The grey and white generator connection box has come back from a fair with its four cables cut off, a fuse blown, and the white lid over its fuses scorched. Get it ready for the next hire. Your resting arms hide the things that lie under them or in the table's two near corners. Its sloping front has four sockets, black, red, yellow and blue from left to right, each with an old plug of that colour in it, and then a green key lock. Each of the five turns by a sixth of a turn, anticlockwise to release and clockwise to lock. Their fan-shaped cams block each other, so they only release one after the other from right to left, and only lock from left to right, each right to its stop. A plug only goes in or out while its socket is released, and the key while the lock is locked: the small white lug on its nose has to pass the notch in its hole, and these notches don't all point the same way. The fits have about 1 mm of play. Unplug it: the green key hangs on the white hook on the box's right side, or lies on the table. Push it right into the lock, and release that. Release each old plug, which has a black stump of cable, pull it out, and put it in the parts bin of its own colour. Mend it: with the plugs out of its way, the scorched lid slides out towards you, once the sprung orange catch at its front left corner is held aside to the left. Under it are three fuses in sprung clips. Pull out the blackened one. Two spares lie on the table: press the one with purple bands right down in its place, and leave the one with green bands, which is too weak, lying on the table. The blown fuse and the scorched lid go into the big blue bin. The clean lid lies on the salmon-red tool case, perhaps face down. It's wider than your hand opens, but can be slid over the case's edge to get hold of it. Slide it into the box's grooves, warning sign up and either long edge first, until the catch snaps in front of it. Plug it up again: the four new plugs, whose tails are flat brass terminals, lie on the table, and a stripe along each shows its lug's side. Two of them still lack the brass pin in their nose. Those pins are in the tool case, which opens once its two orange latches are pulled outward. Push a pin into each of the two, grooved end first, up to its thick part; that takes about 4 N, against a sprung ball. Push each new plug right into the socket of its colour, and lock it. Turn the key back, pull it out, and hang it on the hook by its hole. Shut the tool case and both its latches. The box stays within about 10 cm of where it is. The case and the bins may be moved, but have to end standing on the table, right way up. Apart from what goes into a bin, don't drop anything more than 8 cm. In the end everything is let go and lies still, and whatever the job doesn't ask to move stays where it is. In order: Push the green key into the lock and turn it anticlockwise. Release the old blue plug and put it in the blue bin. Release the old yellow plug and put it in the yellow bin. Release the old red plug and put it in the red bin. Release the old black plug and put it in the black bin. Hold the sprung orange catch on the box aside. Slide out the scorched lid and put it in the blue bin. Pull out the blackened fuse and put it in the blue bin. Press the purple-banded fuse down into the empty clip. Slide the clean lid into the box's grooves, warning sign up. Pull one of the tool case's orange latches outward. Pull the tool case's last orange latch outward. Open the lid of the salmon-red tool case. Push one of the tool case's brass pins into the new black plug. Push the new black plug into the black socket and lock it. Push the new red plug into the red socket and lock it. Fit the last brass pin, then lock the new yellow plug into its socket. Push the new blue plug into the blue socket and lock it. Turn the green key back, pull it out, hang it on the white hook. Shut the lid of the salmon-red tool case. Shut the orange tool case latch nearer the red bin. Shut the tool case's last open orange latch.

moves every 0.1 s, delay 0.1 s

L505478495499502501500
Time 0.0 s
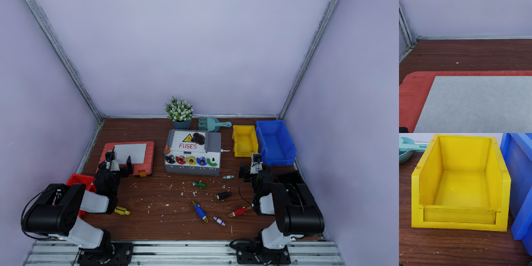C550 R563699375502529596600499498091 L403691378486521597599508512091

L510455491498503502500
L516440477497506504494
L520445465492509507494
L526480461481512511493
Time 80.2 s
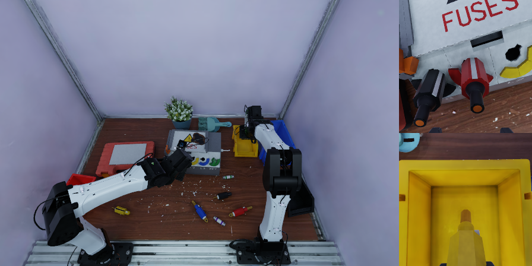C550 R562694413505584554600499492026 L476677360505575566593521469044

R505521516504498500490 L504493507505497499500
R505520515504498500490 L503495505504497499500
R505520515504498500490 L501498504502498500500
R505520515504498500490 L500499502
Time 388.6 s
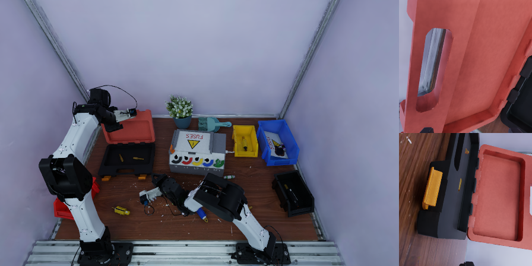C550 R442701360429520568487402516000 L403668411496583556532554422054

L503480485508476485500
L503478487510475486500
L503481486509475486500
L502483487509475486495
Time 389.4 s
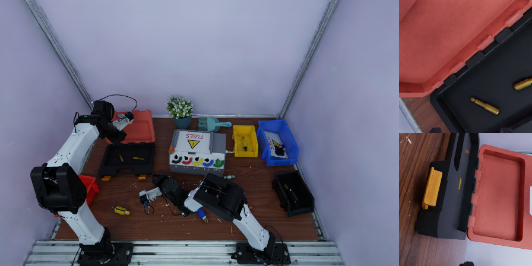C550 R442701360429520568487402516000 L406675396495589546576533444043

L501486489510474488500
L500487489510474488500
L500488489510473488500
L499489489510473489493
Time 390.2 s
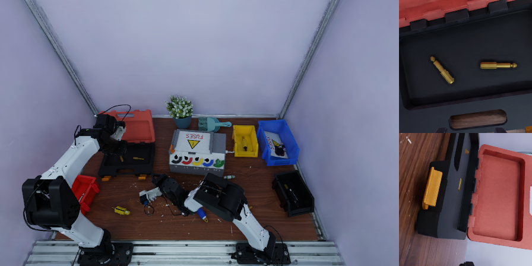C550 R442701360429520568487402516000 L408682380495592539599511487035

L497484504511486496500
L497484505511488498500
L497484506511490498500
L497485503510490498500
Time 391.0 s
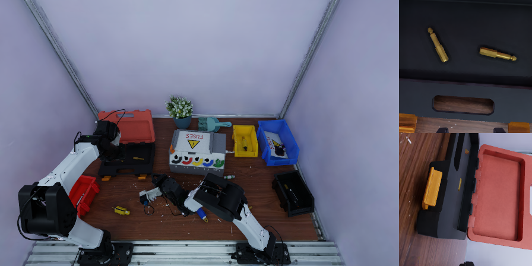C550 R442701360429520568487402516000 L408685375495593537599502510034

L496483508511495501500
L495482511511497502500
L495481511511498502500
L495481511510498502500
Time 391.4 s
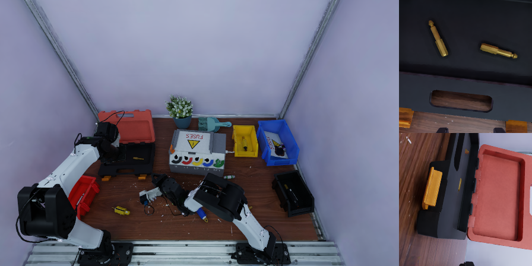C550 R442701360429520568487402516000 L408686373495593537599500514034

L495481511510499502500
L496483510509499502500
L497488508506499502500
L498495505503500501500
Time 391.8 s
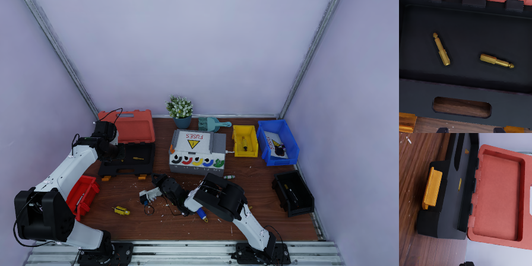C550 R442701360429520568487402516000 L408682375493590543599500515034

L499499502
hold
hold
hold
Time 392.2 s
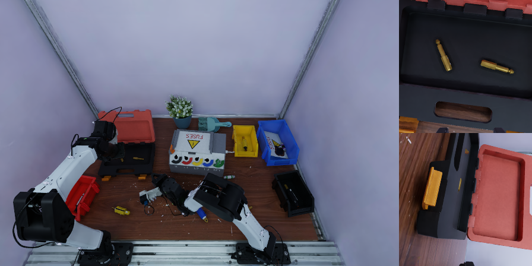C550 R442701360429520568487402516000 L407681376492589545599501515034

R514482497495502502514
R527463493490504504506
R535458493484507506500
R534462495480509509500
R532490500475510507505
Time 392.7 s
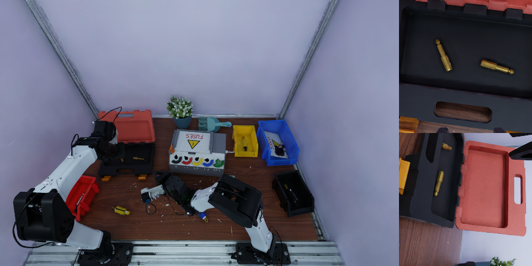C550 R448686357429519568495403522002 L407681376492589545599501515034

R533516502471511503505
R530527505470512501506
R527525504470512503500
R524520505471512505500
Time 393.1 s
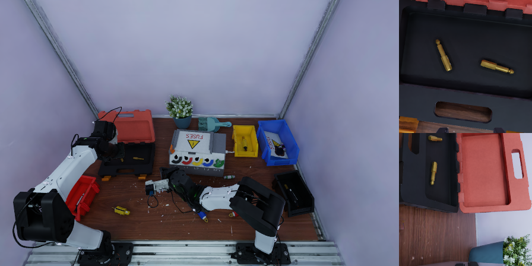C550 R457682357434528570507410542006 L407681376492589545599501515034

R523518505472513506500
R520518506472512506500
R517517506472512507500
R516514506473513508500
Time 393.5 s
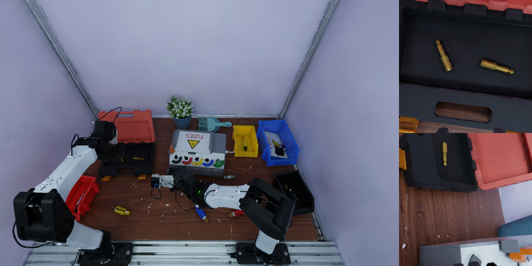C550 R464685359440540570520423561007 L407681376492589545599501515034

R515510504474514509500
R515508503475514510506
R516507503475515510506
R517507503475516509506
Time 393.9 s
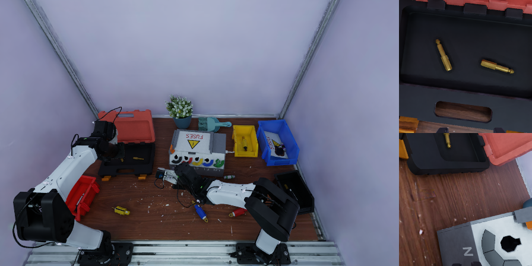C550 R469688360446550567535441572011 L407681376492589545599501515034

R517506502476517509500
R518506500476517509500
R519506500476518509500
R519506499477518508500
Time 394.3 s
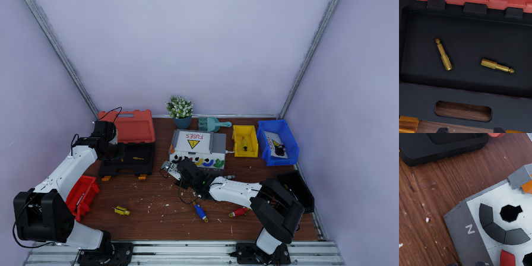C550 R475690360451559565552460575015 L407681376492589545599501515034

R519505499477519508500
R520505497478519508506
R521504497478520508506
R521504496478521507506
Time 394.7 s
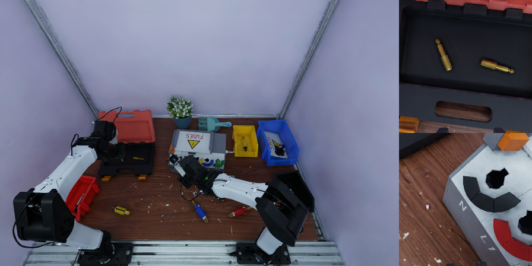C550 R481691360458567561568479570019 L407681376492589545599501515034

R521503496479521507500
R521503495479521507500
R523503494479522507500
R523502493480522506500
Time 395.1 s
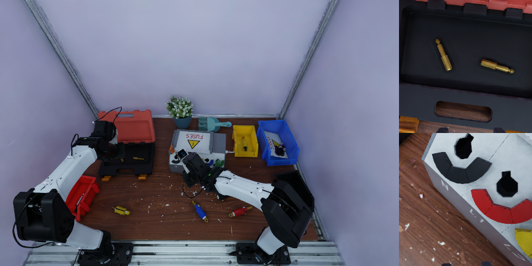C550 R487692359464574557582496557024 L407681376492589545599501515034

R523501492480522506500
R523501491480523506506
R524501491481523506506
R524500489481524505506
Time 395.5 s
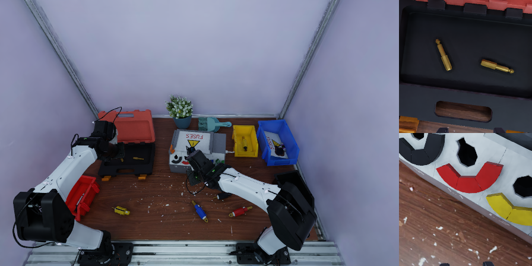C550 R493692357470580551592511538028 L407681376492589545599501515034

R524500488481524504500
R524499488482524504500
R525499487482524504500
R526499486482525503500
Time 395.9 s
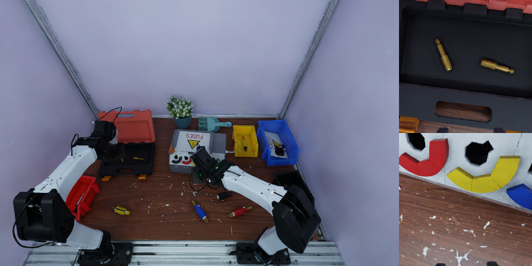C550 R499691354475586545597520514032 L407681376492589545599501515034

R526498485482525503500
R525498485483525503506
R526498483483526502506
R526497483483526501505
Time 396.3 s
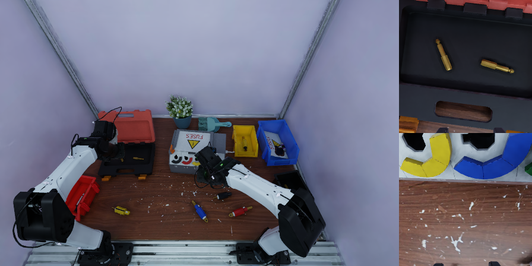C550 R506691350481590539596526488036 L407681376492589545599501515034

R526496482483526501500
R526496481483526501500
R526496479484527500500
R525496478484527499500
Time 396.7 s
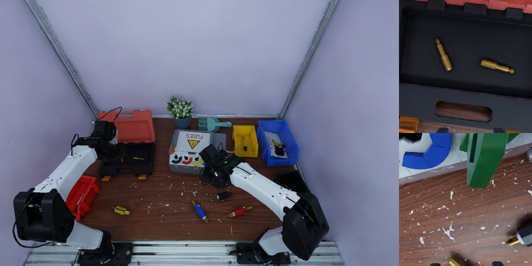C550 R512689346486594531589526462039 L407681376492589545599501515034

R525496478485527498500
R526496478485528498500
R527497478484528498500
R526497479484528498506
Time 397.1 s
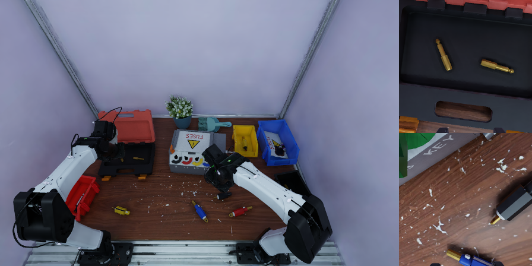C550 R517688341491597524576522439039 L407681376492589545599501515034

R525498479484528497505
R523501480484528497505
R522503480484527497500
R520509484484528497500
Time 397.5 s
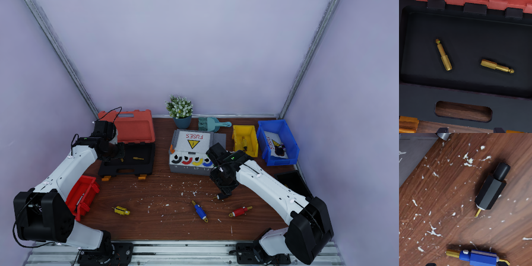C550 R522687338495599516557516419045 L407681376492589545599501515034

R516515487484527497500
R511522492486523496500
R508527494487517495500
R506528495488513495500
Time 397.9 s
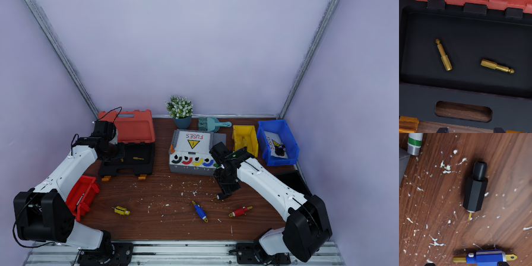C550 R525690337496600509536510407046 L407681376492589545599501515034

R506525496490510495500
R505521497491508496500
R506519496492507496500
R506518495491506495500
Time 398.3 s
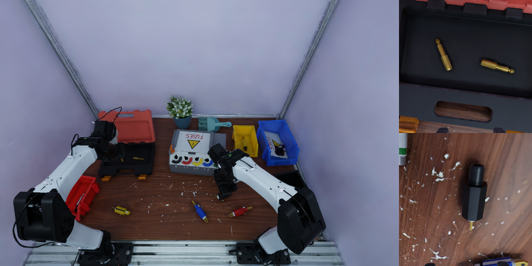C550 R524695338497600506528506404046 L407681376492589545599501515034

R507518494491505495500
R507518493491505495500
R508517493491505495500
R508514491492504495500
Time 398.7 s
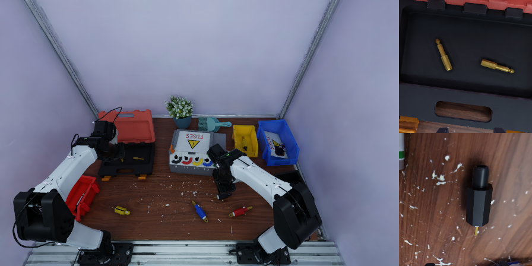C550 R523698339498600505524505403046 L407681376492589545599501515034

R509512491492503495500
R509510490492502495500
R510509489492502495500
R510509489492501495500
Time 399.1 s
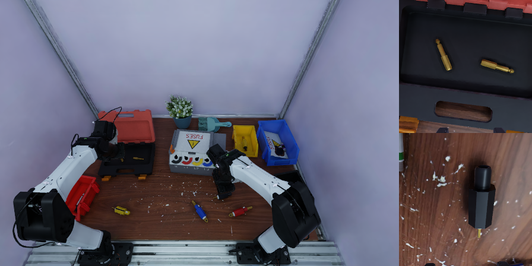C550 R523699340498600505523505403046 L407681376492589545599501515034

R510509489492501495500
R509508489492501495500
R508506490494501496500
R505502493496500498500
R503500496
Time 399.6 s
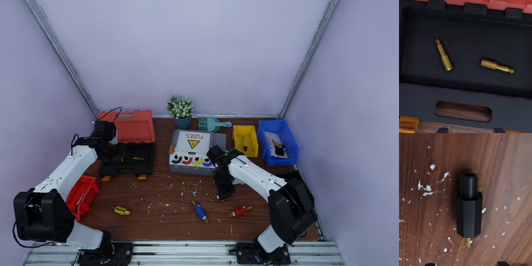C550 R525701338501600499522499402046 L407681376492589545599501515034

hold
hold
hold
hold
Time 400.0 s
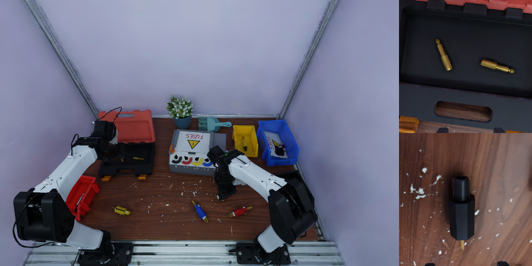C550 R526701337502600497521497402046 L407681376492589545599501515034

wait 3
R498502501
R498505501
R497508502
R496510502
R495511503
R494512503
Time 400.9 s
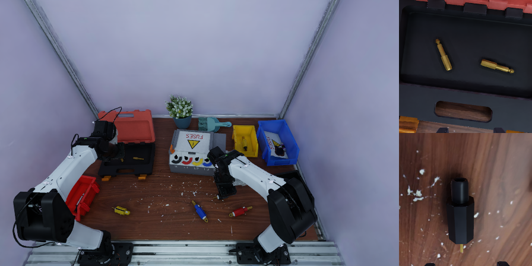C550 R526703337502600497521497402046 L407681376492589545599501515034

R494512503
R494511503502499500500
R493511502
R494508502
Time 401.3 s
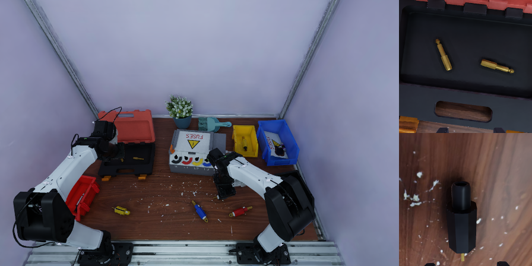C550 R525706337502600497522497402046 L407681376492589545599501515034

R495509503
R496509503
R497511503
R497510502
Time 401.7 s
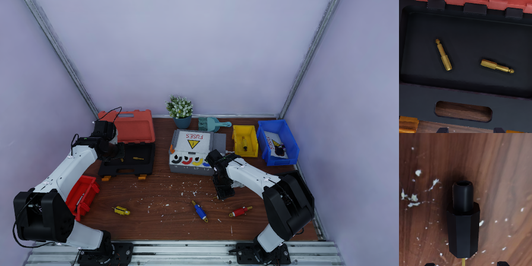C550 R525708337502600497523497403046 L407681376492589545599501515034

R497510503
R497510503
R497511503
R497510502
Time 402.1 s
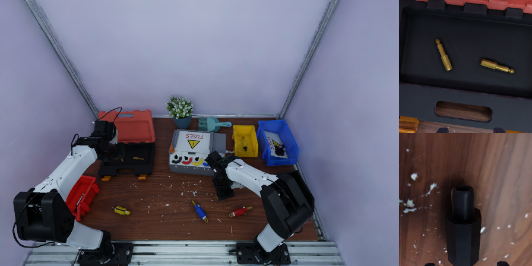C550 R525710337502600497523497403046 L407681376492589545599501515034

R497510502
R497510503
R497511503
R497510502
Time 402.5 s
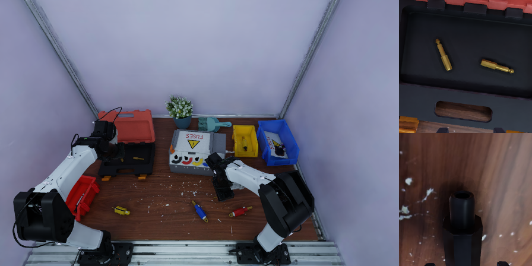C550 R525713337502600497523497403046 L407681376492589545599501515034

R497510502
R497510502
R496511503
R497510502
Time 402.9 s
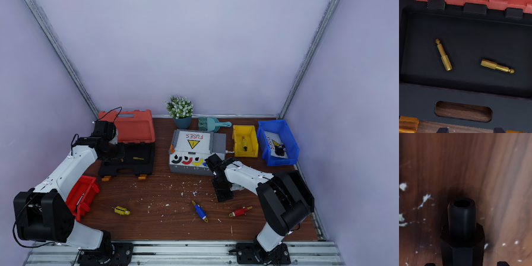C550 R525715337502600497523497403046 L407681376492589545599501515034

R497507502
R497504502
R497503502501500500494
R497503502501500500494
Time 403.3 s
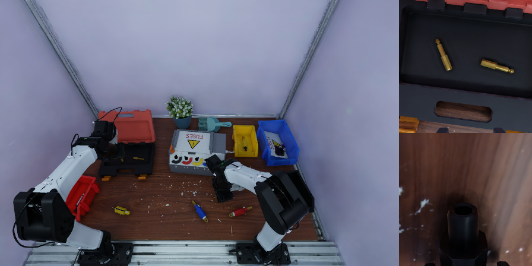C550 R525716337502600498523497403045 L407681376492589545599501515034

R498502501
R499501501
hold
hold
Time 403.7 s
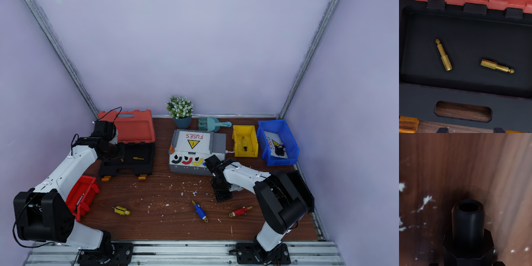C550 R524717337501600498523498403041 L407681376492589545599501515034

R501501500500500499473
R501501500500500499473
R501500500500500499486
R501500500500500499489
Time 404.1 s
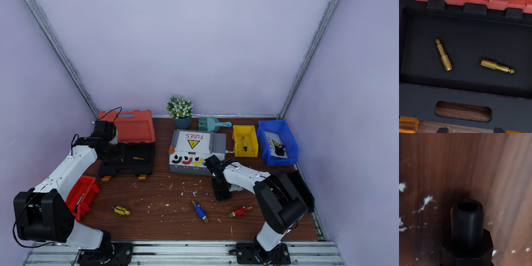C550 R524717337501600498522498403026 L407681376492589545599501515034

R501500500500500499489
R501500500500500499489
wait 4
R501485500 L494507506496494498500
R501470499 L489515511493488496500
R500471500 L491514510493489497500
R498461501 L488519506491486496500
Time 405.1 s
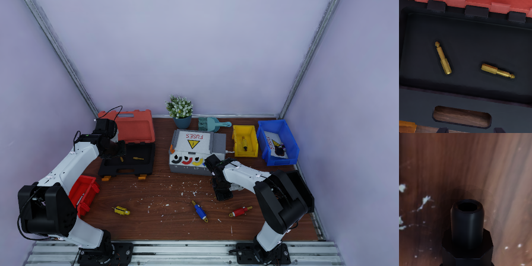C550 R524715337504600497522496403026 L407683379492591542598500519034

R499458499 L488517504491485495500
R499461499 L488514504492486496500
R499471498 L488518503491485496500
R500483496 L489519500491486496500
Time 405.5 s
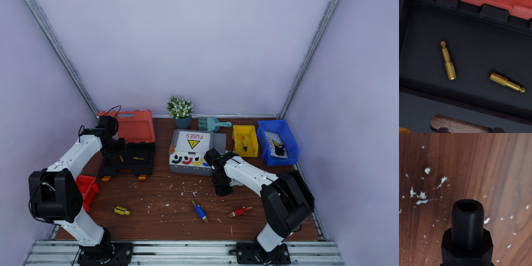C550 R524706338504600498522497403026 L404689383491594533595498530034

R500489497 L488518502491486497500
R498489500501500503490 L491513498493489498500
R497489501502500503490 L492511497493490498500
R496489502502500504490 L493509496494491498500
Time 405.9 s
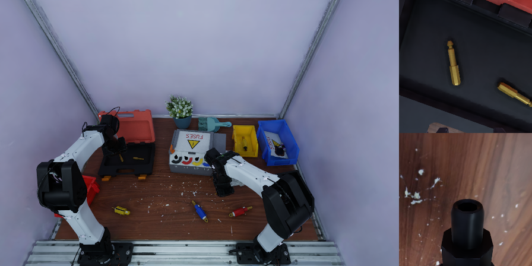C550 R525705337505600496522495403026 L401694385491596526592498540034

R496490502502500504490 L492510497494491499500
R496492502502500503490 L492512496494492499500
R497496501 L493512495494492499500
L492511496494492499500
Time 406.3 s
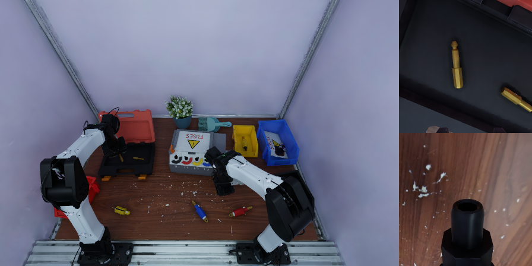C550 R524702338503600499522498403026 L400696386491597522589498546034

L492510496494492499500
L493507495495494500500
L495505494496495500500
L496503493496496500500
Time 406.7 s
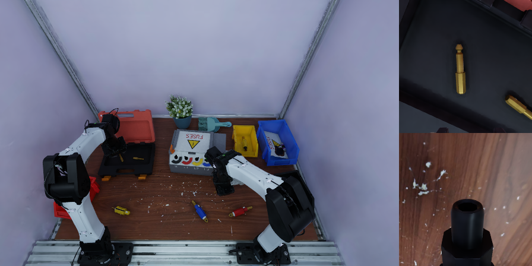C550 R524702337502600498522498403026 L399698387491598519587499550034

L497503494497497500500
L497503494497497500500
L496504493497498500500
L497504494497498500500
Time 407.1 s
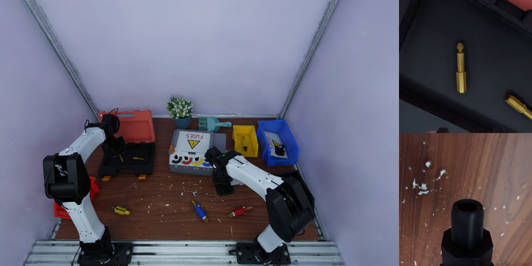C550 R524702337502600498522498403026 L399698387491598519586499551034

L497503495497498501500
L499503497
L499501498
hold
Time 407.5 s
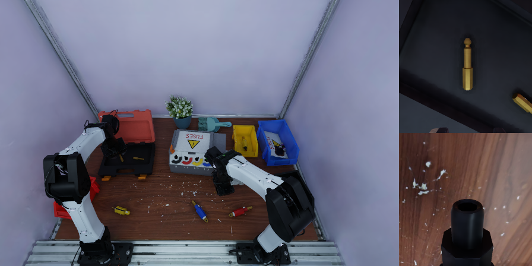C550 R524702337502600498522498403026 L398699385490598516585500553034

L500498501
L500498501
L500498501
L500498501
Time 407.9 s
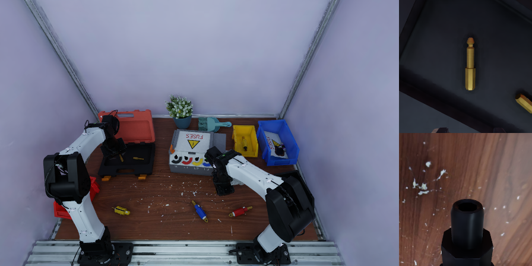C550 R524702337502600498522498403026 L398699385489598515585501553034

L501498501
L501498501
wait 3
L500502501
L499505502
L499508503
L499510503
L500513502
L500516501
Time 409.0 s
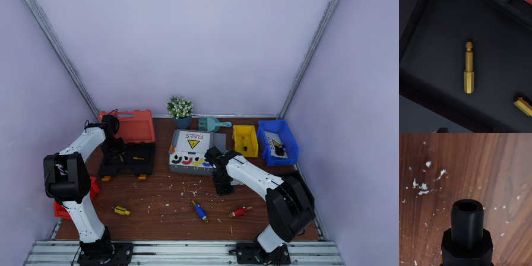C550 R524702337502600498522498403026 L397699386489598517585500553034

L500520500
L499522499
L499522499
L499521499
